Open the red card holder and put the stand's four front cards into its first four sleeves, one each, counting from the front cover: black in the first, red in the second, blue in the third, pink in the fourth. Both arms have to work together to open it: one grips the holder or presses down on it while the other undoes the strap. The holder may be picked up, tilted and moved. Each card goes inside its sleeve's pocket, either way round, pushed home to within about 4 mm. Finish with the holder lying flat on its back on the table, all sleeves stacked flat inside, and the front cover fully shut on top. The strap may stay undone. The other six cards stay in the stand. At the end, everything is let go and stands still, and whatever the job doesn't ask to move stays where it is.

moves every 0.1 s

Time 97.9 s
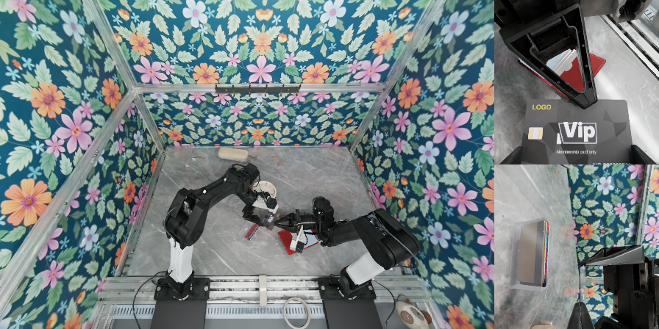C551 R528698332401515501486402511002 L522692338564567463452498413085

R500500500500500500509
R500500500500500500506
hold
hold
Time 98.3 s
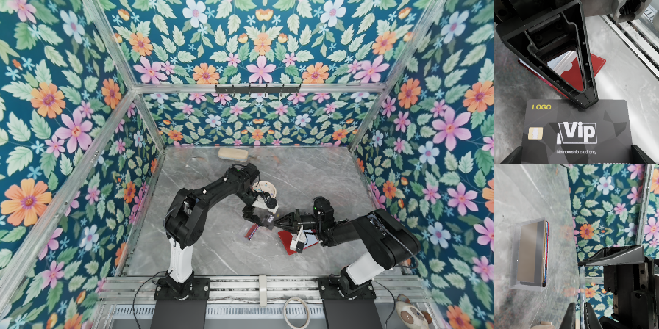C551 R528698332401515501486402511009 L522692338564567463452498413085

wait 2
R500500500500500500507
R500500500500500500507
R500500500500500500505
hold
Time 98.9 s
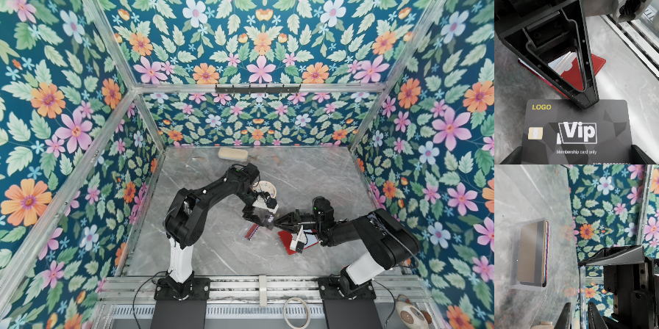C551 R528698332401515501486402511015 L522692338564567463452498413084

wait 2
R506500497
R512500493
R516499491
R518501487
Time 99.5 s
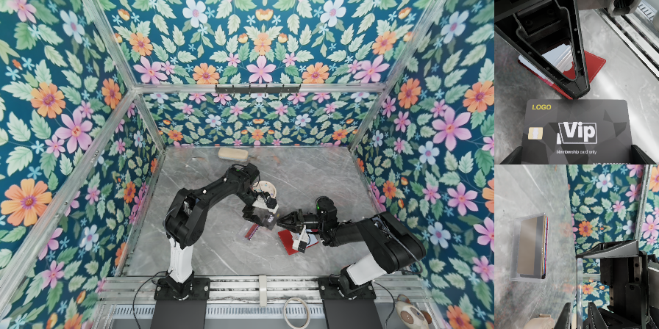C551 R532697333401514503486401510015 L522692338564567463452498413084

R518504488490501499500
R519507490481504498500
R519508493475506497500
R519509495471508497500
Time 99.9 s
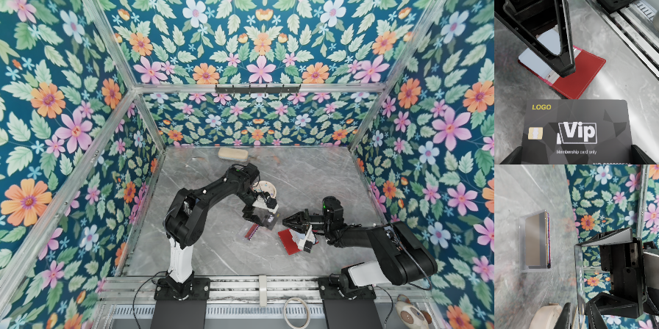C551 R538696333402516508486403521015 L522692338564567463452498413084

R518511496468508497500
R518511497466508497500
R518510499466508497500
R517507500467508498500
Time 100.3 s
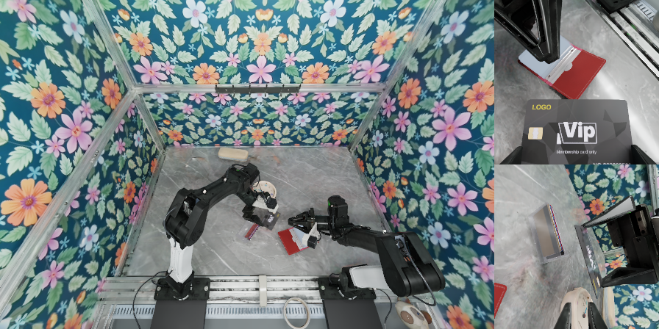C551 R544697334403522513486413547015 L522692338564567463452498413084

R517507498467508498500
R517508496466508498500
R517507496466509498500
R517507496466509498500
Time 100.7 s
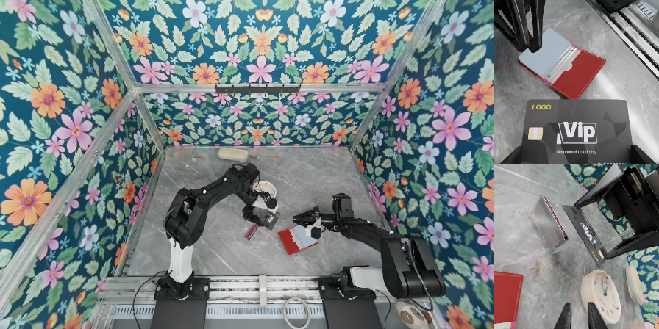C551 R549697335406529516491429570015 L522692338564567463452498413084

R517508496467509498496
R518509496467509497500
R518511496466509497500 L506502496500493502490
R517512494466509497500 L512504492500486504490
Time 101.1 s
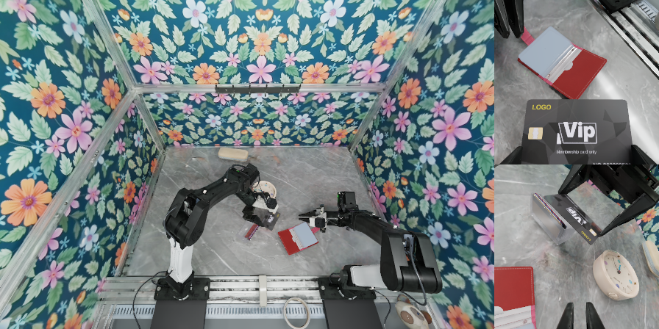C551 R555697337408535518498450587012 L522694337564567463454495411084

R516513493466509497500 L517504490500480505490
R516513492467509496500 L523495492504477505490
R516513491466510496500 L527489499507475504490
R516513490466510496500 L526490504508472504490
